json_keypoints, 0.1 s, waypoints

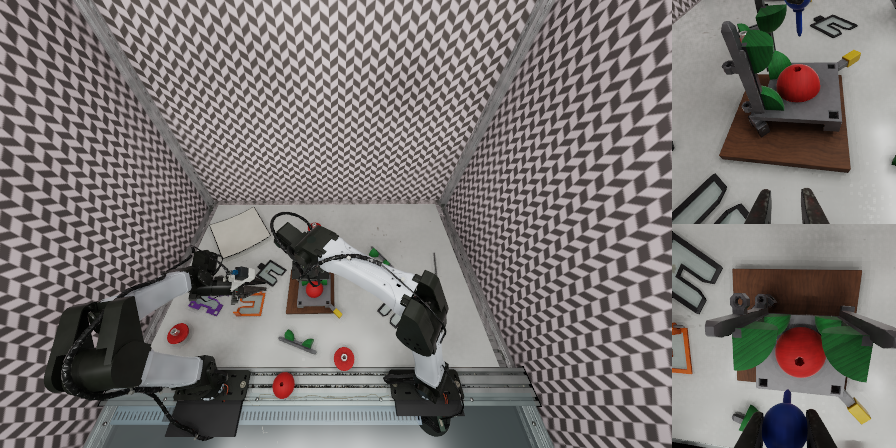R 267 30 172, 22 13 -97, 4 -99 -13, 24. L 257 191 117, 19 -88 -42, -98 -17 -10, 17. Camera -45 -55 799, 63 1 -77, 0 -100 -1
{"right": {"points": [240.3, 14.0, 288.3, 265.7, 52.0, 175.2, 267.6, 8.3, 169.5]}, "left": {"points": [233.6, 296.8, 168.0, 238.5, 187.6, 115.2, 274.7, 193.7, 118.8]}}

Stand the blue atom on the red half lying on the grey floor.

{"right": {"points": [241.6, 17.9, 255.6, 270.7, 41.9, 140.6, 271.1, 10.7, 138.4]}, "left": {"points": [221.7, 297.0, 160.1, 221.8, 182.7, 118.7, 259.5, 189.2, 118.5]}}
